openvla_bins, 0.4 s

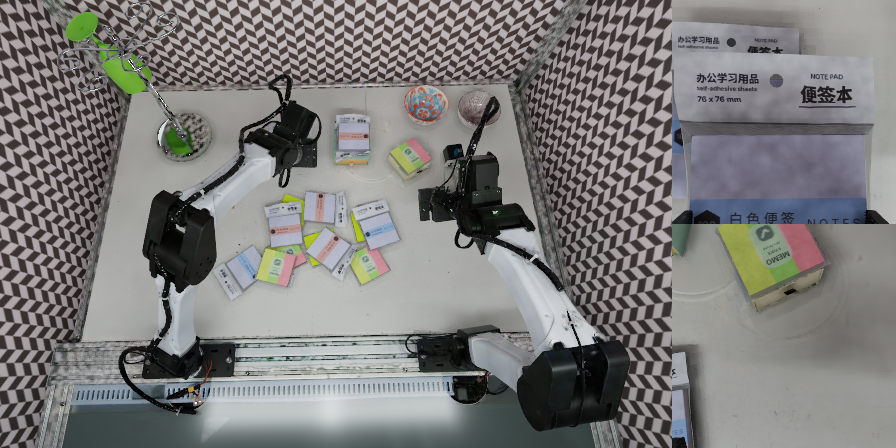R 235 -62 818, -8 -26 96, 99 -14 4, 94. L -105 -181 933, 0 -20 98, 100 1 0, 76. Camera 891, 0 -34 -94

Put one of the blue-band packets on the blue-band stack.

128 128 128 128 128 128 254 111 115 151 128 129 130 175
